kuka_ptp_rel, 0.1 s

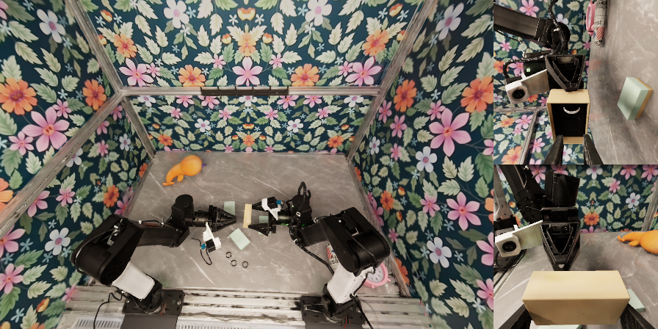R joints 22 101 29 65 -66 -5, 260 -33 155, 3 100 -5, 100 -4 -2, 76. L joints -23 91 26 53 63 101, 243 37 157, 6 -99 -11, -2 11 -99, 19. Camera -103 -46 853, 67 5 -74, 4 -100 -3

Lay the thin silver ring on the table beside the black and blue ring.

R: GRIP(73.8)
L: PTP_REL {A1 -0.28, A2 0.53, A3 0.07, A4 0.74, A5 -0.46, A6 -0.52}
L: GRIP(19.3)
